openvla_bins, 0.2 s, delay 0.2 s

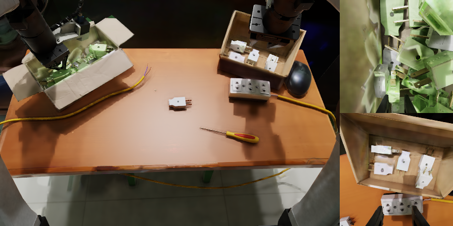R 221 -170 580, 2 22 98, 97 21 -6, 38. L -288 -125 622, -4 37 93, 69 69 -24, 21. Camera 564, 1 -46 -89

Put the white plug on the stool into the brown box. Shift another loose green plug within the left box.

128 128 128 128 128 128 101 128 128 128 128 128 128 59
